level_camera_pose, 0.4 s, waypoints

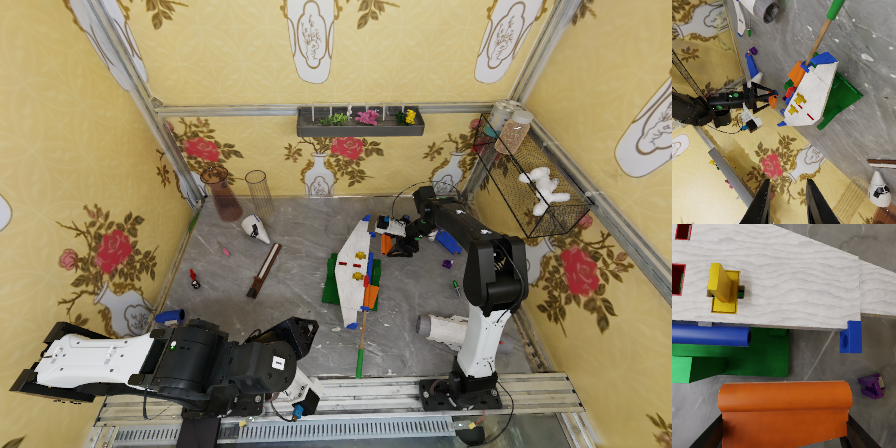R 178 732 521, -54 83 10, 13 -4 99, 70. L -56 539 184, 54 62 57, -71 70 -9, 24. Camera 849, 0 77 64, 100 0 0
R545683380446583510513496599070 L486635296554562557429570491024

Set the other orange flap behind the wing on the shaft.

R544688382451587508517500599067
